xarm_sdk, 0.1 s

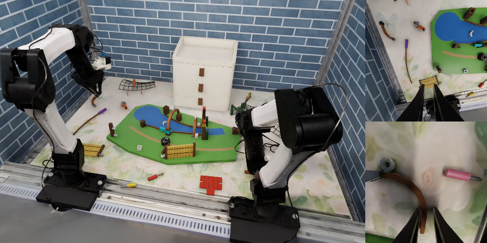R 163 -299 16, 6 -27 -96, -99 -10 -4, 26. L 271 325 208, 24 -7 -97, -27 -96 0, 18. Camera -467 -153 704, 77 15 -62, 20 -98 0
right.set_servo_cartesian([162.8, -299.3, 15.8, -177.8, -15.8, -84.7])
right.set_gripper_position(242)
left.set_servo_cartesian([271.5, 325.2, 208.5, 180.0, -14.7, -15.6])
left.set_gripper_position(167)

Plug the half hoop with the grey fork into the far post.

right.set_servo_cartesian([167.2, -297.3, 15.5, -177.1, -15.2, -84.2])
right.set_gripper_position(243)
left.set_gripper_position(162)
